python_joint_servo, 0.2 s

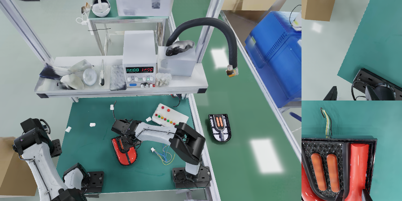R joints 62 103 69 -46 -1 42, 165 41 62, 7 17 -98, 35 -93 -13, 24. L joints 35 52 56 -84 -13 14, 92 392 180, 1 29 -96, 39 -88 -26, 39. Camera -111 -50 945, 53 -3 -85, -5 -100 1
right.servo_j([1.089, 1.796, 1.208, -0.800, -0.012, 0.738])
right.gripper.move(0.024)
left.servo_j([0.613, 0.907, 0.976, -1.463, -0.232, 0.237])
left.gripper.move(0.039)

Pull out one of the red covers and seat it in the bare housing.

right.servo_j([1.090, 1.813, 1.202, -0.792, -0.013, 0.738])
left.servo_j([0.616, 0.894, 0.975, -1.384, -0.212, 0.245])
left.gripper.move(0.040)
